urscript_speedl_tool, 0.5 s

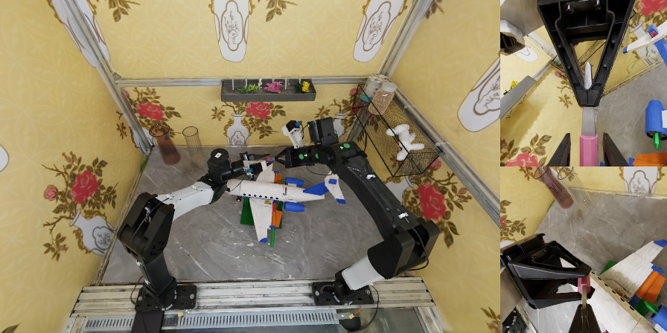R 98 529 478, -68 60 42, 72 46 52, 4. L 60 557 497, 93 -2 36, 26 73 -63, 29. Camera 849, 0 77 64, 100 0 0

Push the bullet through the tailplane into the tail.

speedl(in_tool([0.001, 0.000, 0.000, 0.00, 0.00, -0.13]), a=5) # right
rq_move(255) # right
speedl(in_tool([0.000, 0.000, 0.000, 0.00, 0.00, 0.00]), a=5) # left
rq_move(174) # left
